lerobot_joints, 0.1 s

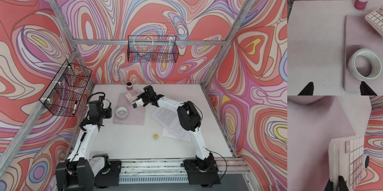R joints 37 134 103 -9 -15 -89, 473 108 92, 43 66 -62, 54 37 76, 9. L joints 6 63 41 -20 5 4, 329 324 166, 74 0 -67, -1 -100 0, 64. Camera -115 72 873, 63 -2 -78, -2 -100 1
{"right_j1.pos": 37.1, "right_j2.pos": 133.9, "right_j3.pos": 103.2, "right_j4.pos": -9.3, "right_j5.pos": -15.5, "right_j6.pos": -88.7, "right_grip.pos": 9, "left_j1.pos": 5.6, "left_j2.pos": 62.7, "left_j3.pos": 41.3, "left_j4.pos": -20.4, "left_j5.pos": 4.6, "left_j6.pos": 4.1, "left_grip.pos": 66}

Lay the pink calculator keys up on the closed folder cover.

{"right_j1.pos": 37.1, "right_j2.pos": 137.5, "right_j3.pos": 102.1, "right_j4.pos": -6.7, "right_j5.pos": -17.6, "right_j6.pos": -89.3, "right_grip.pos": 0, "left_j1.pos": 5.6, "left_j2.pos": 62.7, "left_j3.pos": 41.3, "left_j4.pos": -20.4, "left_j5.pos": 4.6, "left_j6.pos": 4.1, "left_grip.pos": 67}
